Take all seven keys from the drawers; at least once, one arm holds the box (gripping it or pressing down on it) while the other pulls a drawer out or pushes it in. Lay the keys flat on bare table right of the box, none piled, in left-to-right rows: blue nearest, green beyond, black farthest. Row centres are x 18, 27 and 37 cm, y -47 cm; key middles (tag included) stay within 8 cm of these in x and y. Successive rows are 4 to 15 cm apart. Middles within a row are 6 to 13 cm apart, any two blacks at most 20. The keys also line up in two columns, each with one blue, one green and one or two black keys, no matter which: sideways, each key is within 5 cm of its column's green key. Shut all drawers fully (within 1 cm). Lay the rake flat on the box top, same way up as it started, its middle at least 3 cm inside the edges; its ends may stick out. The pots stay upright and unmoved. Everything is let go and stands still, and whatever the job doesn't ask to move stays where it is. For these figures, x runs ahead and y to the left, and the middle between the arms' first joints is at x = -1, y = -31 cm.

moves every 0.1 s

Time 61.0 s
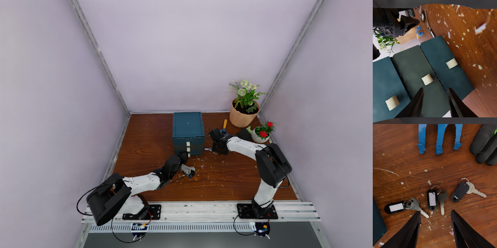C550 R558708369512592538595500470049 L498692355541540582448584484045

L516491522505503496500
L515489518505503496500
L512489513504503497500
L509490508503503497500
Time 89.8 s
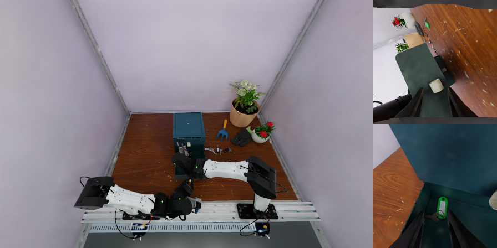C550 R491685353469556577594505534037 L504689313543535583450586490045

R513511498498502492500 L504500500500502499494
R513511498498502492500 L503501500499501499488
R512510498499502492500 L502501501499501500488
R512509499499502493500 L502502501499501500488
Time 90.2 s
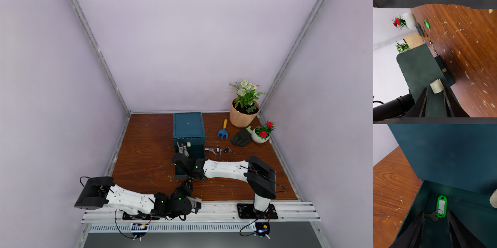C550 R492686353470557577594504534037 L504690313544535583450586490029

R511508499499502493500 L502500501499501499488
R511508499499501493500 L503499501499501498488
R511508499499501493500 L503497501500500498488
R511508499499501493500 L503497501500500498494
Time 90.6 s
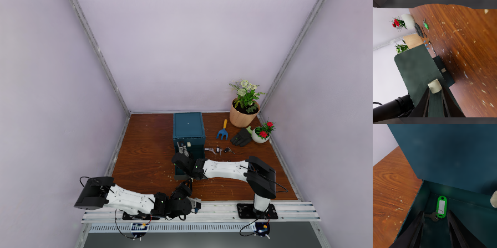C550 R492686353470557577594504533037 L504690313544536582449586490023

R511508498499501493500 L503497501500500498494
R511508498499501493500 L503497501500500498494
R511508499499501493500 L503497501500500498504
R511508499499501493500 L503497501
R511508498499501493500 L503497501
R511508498499501493500 L503497497
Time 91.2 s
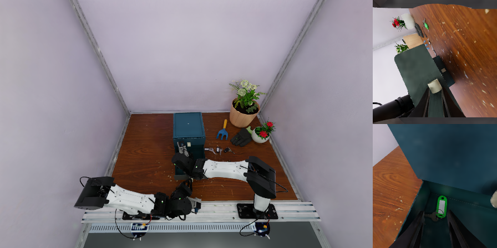C550 R492686353470557577594504533037 L504690313544536583449586490023

R511508498499501493500 L503497493
R511508498499501493500 L503497490
R511508498499501493500 L502497487
R510507499499501494500 L502497490
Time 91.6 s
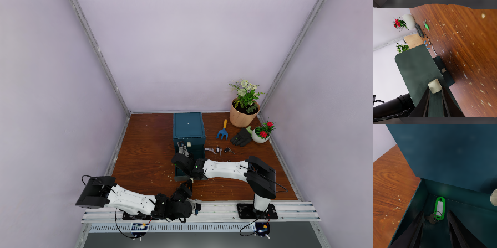C550 R493686353472558577594502533037 L504690312544535583450586491023

R508505499500501495500 L502497493
R506503500500501497500 L502497496
R504502500 L502497497
R503502500 L501497497499500499523
